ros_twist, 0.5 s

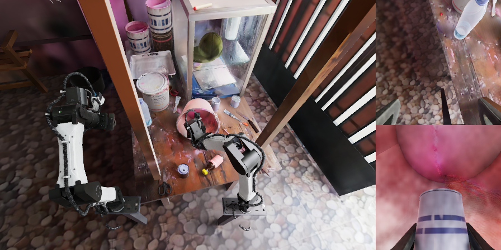R 423 -73 61, 80 -1 -60, -1 -100 -1, 54. L 281 347 304, 48 -3 -88, -3 -100 1, 94. Camera -172 -15 973, 56 -1 -83, 1 -100 2

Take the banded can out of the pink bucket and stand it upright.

right_twist: {linear: {x: -0.090, y: 0.023, z: 0.030}, angular: {x: 0.15, y: 0.16, z: -0.05}}
right_gripper: {position: 0.013}
left_twist: {linear: {x: 0.000, y: 0.000, z: 0.000}, angular: {x: 0.00, y: 0.00, z: 0.00}}
left_gripper: {position: 0.094}
